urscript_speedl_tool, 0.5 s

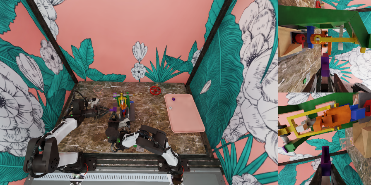R -161 743 410, -9 0 100, -26 97 -2, 16. L -209 729 425, 90 27 34, 27 -96 5, 32. Camera 910, 1 78 63, 100 -2 0

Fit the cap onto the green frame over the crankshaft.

speedl(in_tool([0.000, 0.000, 0.000, 0.00, 0.00, 0.00]), a=5) # right
rq_move(255) # right
speedl(in_tool([-0.001, 0.000, 0.026, 0.00, 0.00, 0.00]), a=5) # left
rq_move(165) # left
